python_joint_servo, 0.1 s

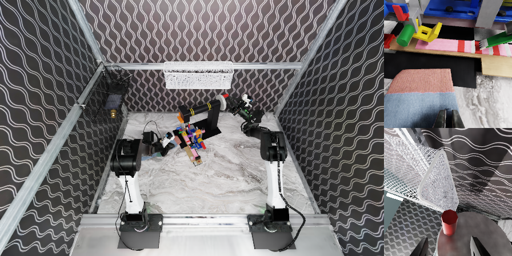R joints 2 145 102 73 -45 102, 621 -166 246, 60 72 35, 34 16 -93, 44. L joints 1 117 54 13 46 41, 431 192 26, 46 -71 -53, -84 -54 -1, 8. Camera -125 62 900, 63 0 -78, 0 -100 0
right.servo_j([0.033, 2.536, 1.779, 1.267, -0.777, 1.780])
right.gripper.move(0.044)
left.servo_j([0.019, 2.048, 0.950, 0.226, 0.809, 0.719])
left.gripper.move(0.008)

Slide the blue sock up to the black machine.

left.servo_j([0.019, 2.047, 0.949, 0.232, 0.813, 0.718])
left.gripper.move(0.000)
